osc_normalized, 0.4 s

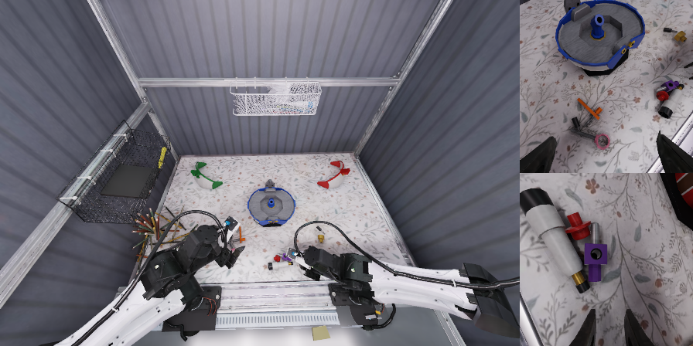R 116 -108 36, 39 39 -83, 89 -39 24, 26. L 153 152 172, 53 -50 -68, -68 -73 0, 89. Camera -59 56 792, 64 -1 -77, -2 -100 -1

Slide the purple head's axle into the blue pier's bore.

[0.003, 0.025, -0.039, 0.006, -0.030, -0.002, 0.44, -0.004, 0.001, -0.001, 0.002, 0.013, -0.009, -1.00]
